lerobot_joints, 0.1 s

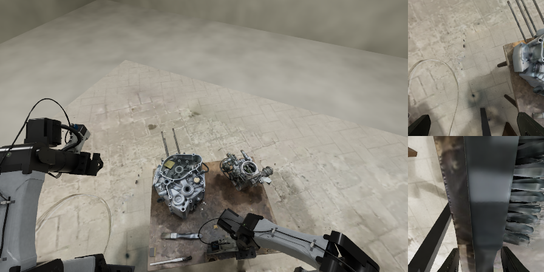R joints 57 87 45 -50 0 -43, 121 -159 19, -2 -4 -100, 99 17 -2, 46. L joints 12 78 99 -83 6 12, 283 384 308, 48 0 -88, -2 -100 -1, 92. Camera -48 -13 893, 63 2 -78, 6 -100 2
{"right_j1.pos": 56.6, "right_j2.pos": 87.4, "right_j3.pos": 44.7, "right_j4.pos": -49.9, "right_j5.pos": 0.4, "right_j6.pos": -43.3, "right_grip.pos": 50, "left_j1.pos": 12.3, "left_j2.pos": 78.3, "left_j3.pos": 99.2, "left_j4.pos": -83.2, "left_j5.pos": 5.7, "left_j6.pos": 12.2, "left_grip.pos": 100}

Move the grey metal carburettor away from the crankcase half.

{"right_j1.pos": 55.4, "right_j2.pos": 83.6, "right_j3.pos": 53.4, "right_j4.pos": -60.9, "right_j5.pos": 0.4, "right_j6.pos": -43.3, "right_grip.pos": 51, "left_j1.pos": 12.3, "left_j2.pos": 78.3, "left_j3.pos": 99.2, "left_j4.pos": -83.2, "left_j5.pos": 5.7, "left_j6.pos": 12.2, "left_grip.pos": 100}
